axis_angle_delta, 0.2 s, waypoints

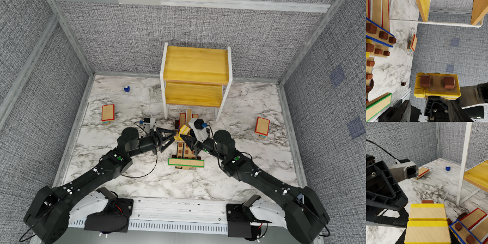R 266 -7 227, 51 83 -23, 83 -54 -14, 31. L 252 42 226, 44 -88 -19, 15 -14 98, 45. Camera -91 0 981, 48 0 -88, 4 -100 2

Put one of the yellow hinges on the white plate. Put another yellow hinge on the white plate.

right position: -0.1 0.0 0.4; rotation: 0.72 -0.69 -0.07 0.7; gripper: 0.0
left position: -0.2 0.0 1.3; rotation: -0.50 -0.85 -0.16 3.0; gripper: 4.6
